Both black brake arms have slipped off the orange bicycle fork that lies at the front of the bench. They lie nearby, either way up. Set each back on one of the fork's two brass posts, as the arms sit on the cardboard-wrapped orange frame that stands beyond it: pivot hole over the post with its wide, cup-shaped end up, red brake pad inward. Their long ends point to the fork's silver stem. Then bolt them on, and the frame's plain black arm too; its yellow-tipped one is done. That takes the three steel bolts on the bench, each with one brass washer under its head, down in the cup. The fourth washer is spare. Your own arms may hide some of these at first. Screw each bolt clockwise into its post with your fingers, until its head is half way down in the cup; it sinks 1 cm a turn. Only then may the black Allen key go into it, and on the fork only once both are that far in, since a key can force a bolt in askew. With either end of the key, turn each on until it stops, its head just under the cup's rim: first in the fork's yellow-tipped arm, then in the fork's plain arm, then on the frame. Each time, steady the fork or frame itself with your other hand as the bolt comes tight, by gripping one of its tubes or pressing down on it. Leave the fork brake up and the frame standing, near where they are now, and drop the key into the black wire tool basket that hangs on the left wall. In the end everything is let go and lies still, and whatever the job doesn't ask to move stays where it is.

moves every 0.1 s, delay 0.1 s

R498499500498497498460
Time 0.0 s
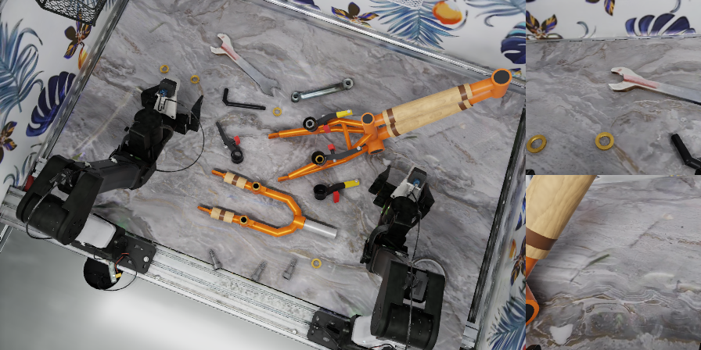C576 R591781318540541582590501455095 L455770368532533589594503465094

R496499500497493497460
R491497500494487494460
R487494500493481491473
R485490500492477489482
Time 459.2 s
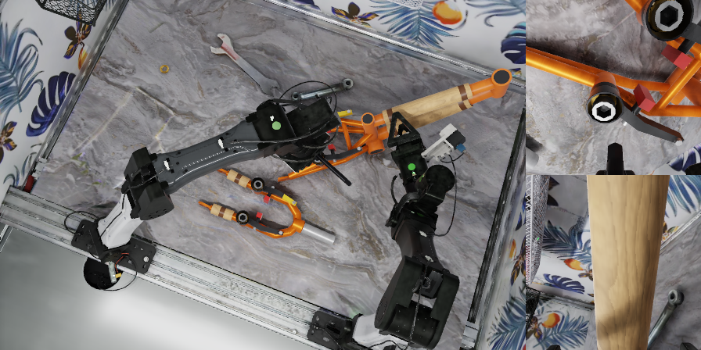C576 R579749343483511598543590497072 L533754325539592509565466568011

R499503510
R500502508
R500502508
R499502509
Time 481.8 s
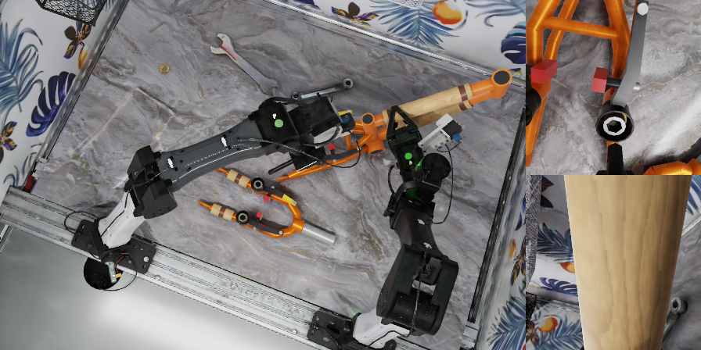C576 R578750349483512598543590496035 L532757325536593508541492409011

L506508501497488499490
L507511500499495500490
L506513500
L506515501
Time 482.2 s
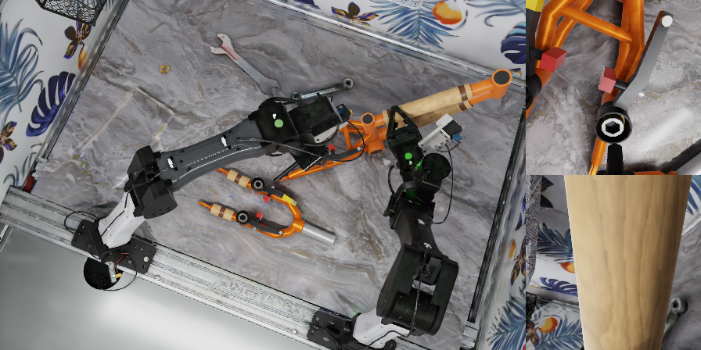C576 R578750349483512598543590496035 L532757326536593508554486417011

L506518501
L505520501501500503490
L505520501501500503490
L505519501501500503490
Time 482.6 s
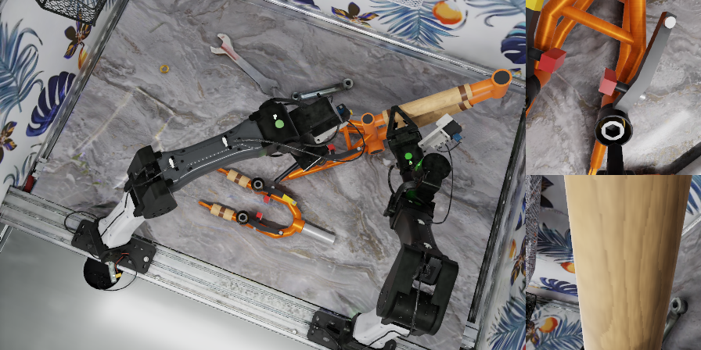C576 R578750349483512598543590496035 L533757326537593508555486418011

L505519501501500503490
L505519501501500503490
L504519501501501503490
L504519502501501503490
L504519502501501503490
L505519501501501503490
L505519501501501503490
L505519501501501503490
L504519501501501503490
L505519501501501503490
L503518501501501503490
L503517501501501503490
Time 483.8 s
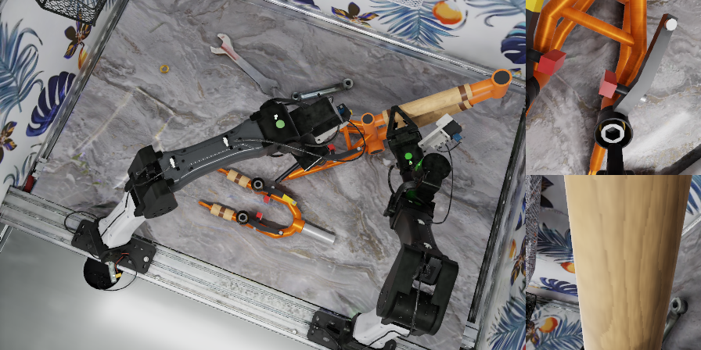C576 R578750349483512598543590496035 L533758326537593508555486418011

L503516501500501503490
L502515500500501503490
L502515500
L502514500
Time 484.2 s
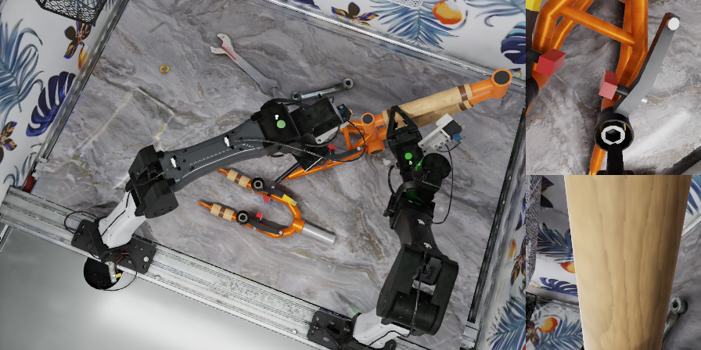C576 R578750349483512598543590496035 L533759326536593508555486418011

L502514501
L502514501
L502514501
L502514500
L502514500
L502512501
L502510500
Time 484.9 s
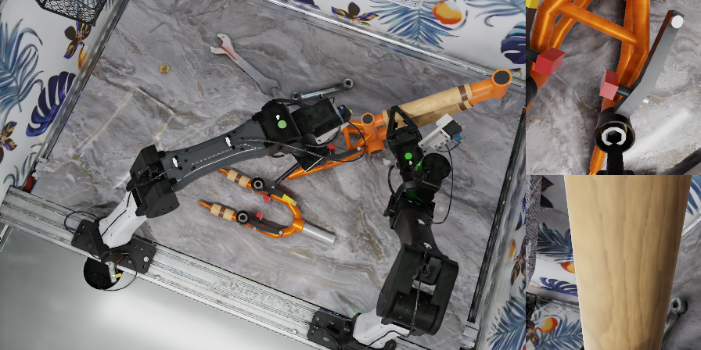C576 R578750349483512598543590496035 L533760326536593508555486418011

L502509500
L502509500
L502509500
L502508500
L502509500
L502509500
L502509500
L502509500
L502509500
L502508500
L501505500
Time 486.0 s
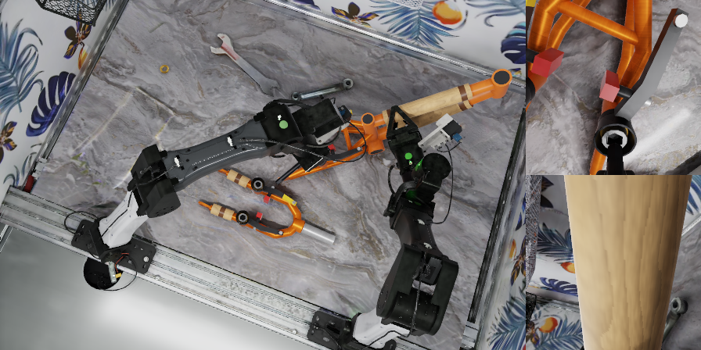C576 R578750349483512598543590496035 L534761326535593508556486418011

L501502500
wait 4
L501499499
L501495499502501499490
L500493499
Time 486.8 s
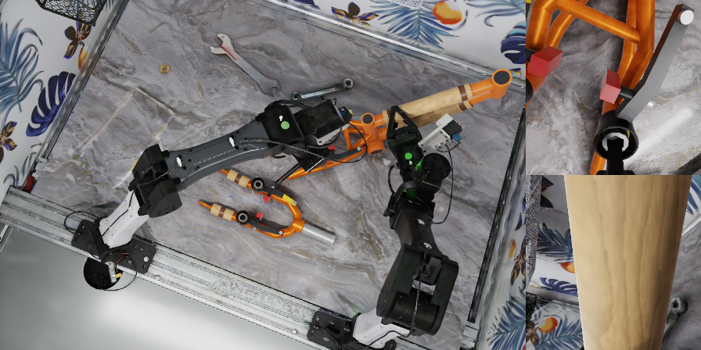C576 R578750349483512598543590496035 L534762326534594508556486418011

L500491500502501498490
L500494500
L500496500501500499490
L499499500
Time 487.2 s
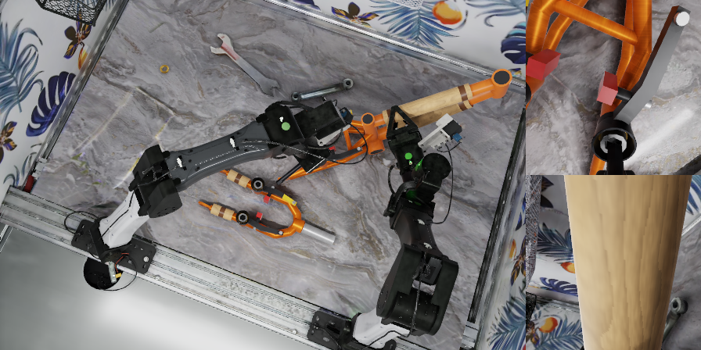C576 R578750349483512598543590496035 L534762326535593508555487417011

L499501500501500501490
hold
hold
hold
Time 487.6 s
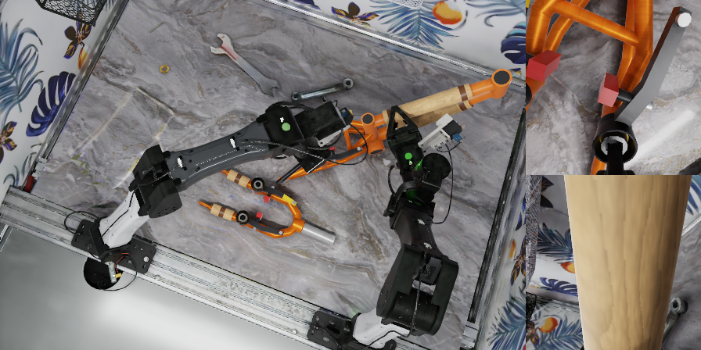C576 R578750349483512598543590496035 L534762326534593509555488417011

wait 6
L499501499
hold
L499503499
L499505500499500501490
L499506500
L500507500
L500508500499500502490
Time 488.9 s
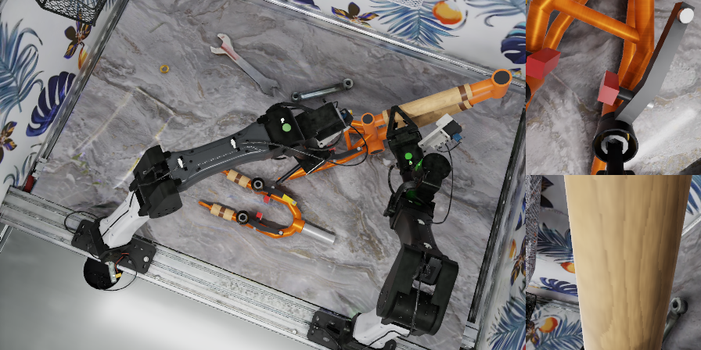C576 R578750349483512598543590496035 L534763326534594509555488417011

L500509500
L500509500
L500506500
L499506500
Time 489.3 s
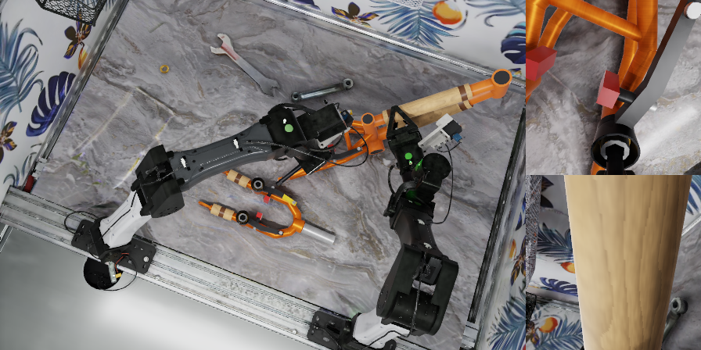C576 R578750349483512598543590496035 L534765326533594509555488417011

L500508501
L500510501
L501510501
L500510501
L500508500
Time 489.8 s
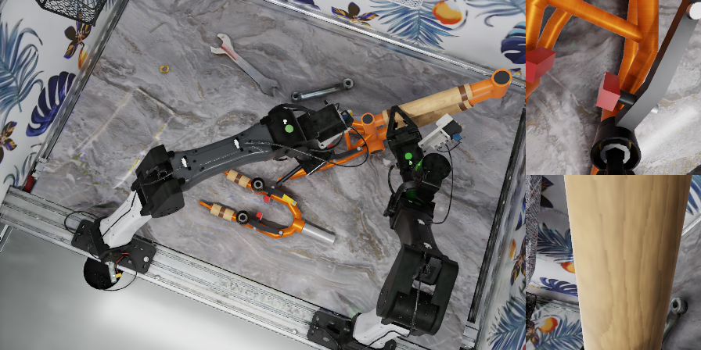C576 R578750349483512598543590496035 L534766326533594509555488417011

L499508500
L499507500
L499508500
L499508500
L500508500
L499508500
L499508500
L499508500
L500507500
L500508500
L499507500
L499506500
L499504500
L499504500505516503490
L499504500510531504490
L499504499515544505490
L499504499518551506490
